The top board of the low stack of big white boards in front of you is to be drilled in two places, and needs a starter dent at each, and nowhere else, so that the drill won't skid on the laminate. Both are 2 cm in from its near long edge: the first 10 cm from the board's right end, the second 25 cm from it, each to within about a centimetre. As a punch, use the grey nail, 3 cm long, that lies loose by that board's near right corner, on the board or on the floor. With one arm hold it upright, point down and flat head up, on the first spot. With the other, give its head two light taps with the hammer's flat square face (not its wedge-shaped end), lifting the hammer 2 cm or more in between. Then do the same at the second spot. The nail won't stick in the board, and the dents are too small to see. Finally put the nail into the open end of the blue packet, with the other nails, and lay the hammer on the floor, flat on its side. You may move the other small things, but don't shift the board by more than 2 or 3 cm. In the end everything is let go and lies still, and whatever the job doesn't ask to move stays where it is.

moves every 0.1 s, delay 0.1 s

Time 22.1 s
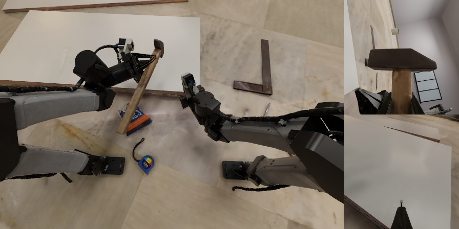C571 R509614322462525589590487542001 L486582327593493537499401484022

R489469507512504523500 L518496484500507490490
R489471507511503522500 L516501487498506492490
R490478506509502517500 L512506490497503495490
R491479505508502514500 L507507493497501497490
R492481505507502511500 L503505496498500498490
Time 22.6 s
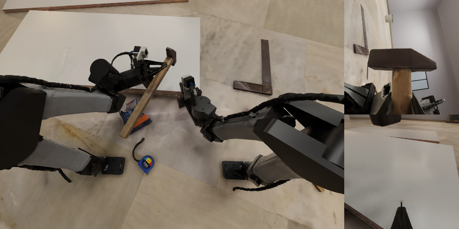C571 R507616324462517591592498539001 L494585321596489526490401492022

R492482504506501510500 L502505498499499499490
R492480504506501509500 L501504499
R492480504506501509500 L501503499
R493482505506501508500 L500502500
R492484505505501507500 L499502500
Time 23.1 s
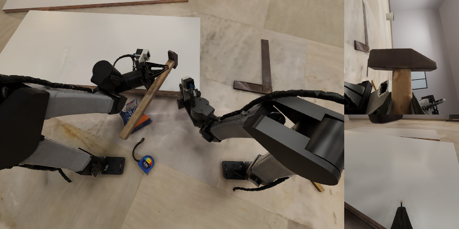C571 R507618324462518591592499539001 L495586320596489525490401494022

R493484505505501507500 L499502500
R492481505506501507500 L499502500
R492479505506501507500
R492477505506501508500
R492476505506501508500
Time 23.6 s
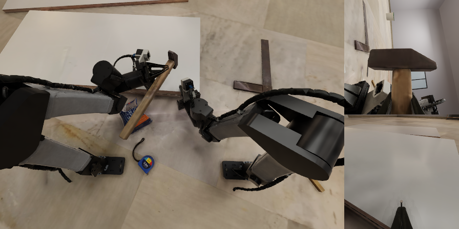C571 R507621323462519591592498539001 L495587320596490525491401494022

R492476505506501508500 L499500501501498498490
R492476505506501508500 L500497501502498498490
R492476505506501508500 L499495502502498498490
R492476505507501508500 L499494502502498498490
R493478504506501507500 L499495502502498499490
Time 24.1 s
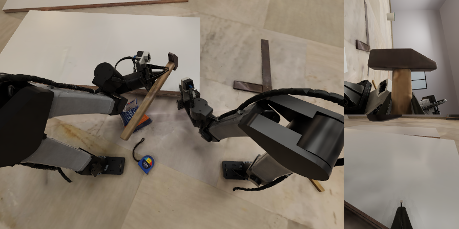C571 R506619324462517591592500538001 L495588320596489526490401495022

R496483502505500505500 L499495502
R498489502503500503500 L499496501
R498490502503500503500 L499496501
R498490501503500503500 L499496501
R498490501503500503500 L499496501
R498490502503500503500 L499495501
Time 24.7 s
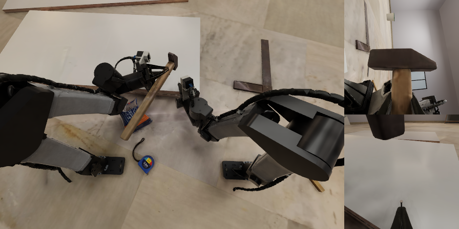C571 R505617324462515591592501538001 L495588320596489526490401495022

R498490502503500503500 L499495501
R498491501502500503500 L499496501
R498491501502500503500 L499496501
R498491501502500503500 L499496501
R498491501502500502500 L499495501
R498491501503500502500 L499495501
R498491502503500502500 L500496501
R498491502502500502500 L500496500
R498492501502500502500 L500496500
R498492501 L500496500
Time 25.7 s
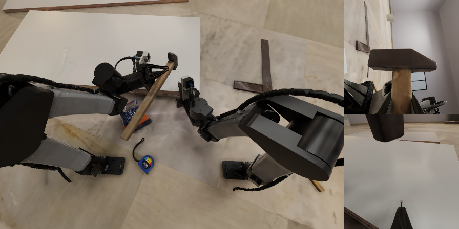C571 R505616325462514591592502538001 L495588320596489527490401495022

R499492501 L499496500
R499492501 L499496500
R499492501 L499496500
R499492501 L499496500
R499492501 L499496500
R499493501 L499496500
R499493501 L499496500
R499493501 L500497500
R499493501 L499497500
R499494501 L500497500
R499494501 L500497500
R499494501 L500497500
R499494500 L500497500
R499494500 L500497500
R499495500 L500497500
R499494501 L500497500
R499494500 L500497500
R499495500 L500497500
R500495500 L500497500
R500495500 L500497500
R500495500 L500497500
R500499500 L503502498500501500490
R500503500501500500500 L506507497499502500490
R500507500 L510513495498503501490
R501513499500500498500 L513520495497504502490
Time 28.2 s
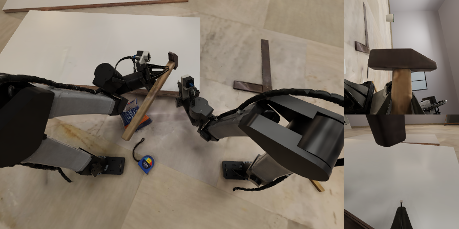C571 R505615325462511592592503538001 L496587319596488526490401493022

R501519499498500496500 L513526497495503503490
R501521498497500495500 L513529499494503504490
R502521498497500495500 L508523501495502503490
R502522498497500495500 L505517502496501502490
R502522498497500495500 L503513503497500502490
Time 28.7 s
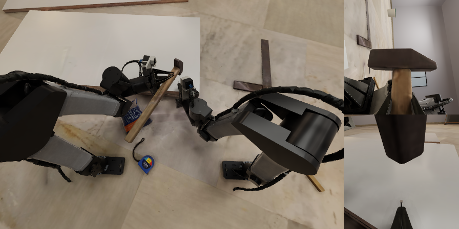C571 R505619325462513591592502538001 L500592317597491523491400496022

R502521498497500495500 L502512503497500502490
R502517498498500496500 L502512503497500502490
R502512498498500496500 L502512503497500502490
R501509498498500497500 L502512503497500501490
R501507498499500497500 L502512503497500501490
